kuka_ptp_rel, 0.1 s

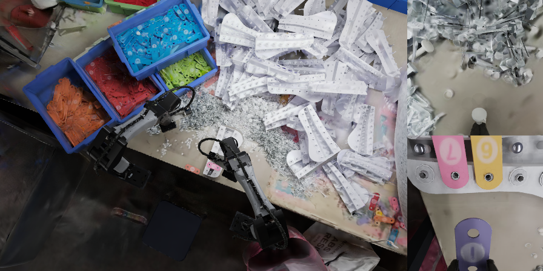R joints 46 93 67 -67 0 -40, 189 -114 91, -3 -3 -100, 100 -6 -3, 23. L joints -16 92 53 -44 4 29, 273 219 37, 9 -10 -99, -71 -71 1, 1. Camera 51 -40 1408, 16 7 -98, 41 -91 0

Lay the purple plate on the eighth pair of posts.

R: PTP_REL {A1 3.06, A2 1.61, A3 0.94, A4 0.88, A5 0.04, A6 1.35}
R: GRIP(12.8)
L: GRIP(0.0)
